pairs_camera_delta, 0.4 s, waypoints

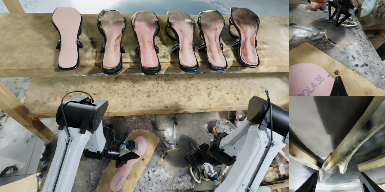R 238 291 794, -26 28 92, -87 36 -35, 72. L -35 281 737, 87 29 39, 5 74 -67, 0. Camera 815, 7 -57 -82

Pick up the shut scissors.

R: position x=+1 y=-2 z=+2 rotation rx=+0.7 ry=+0.2 rz=-0.2 grip=-4 | L: position x=+0 y=+0 z=+0 rotation rx=+0.0 ry=-0.1 rz=+0.1
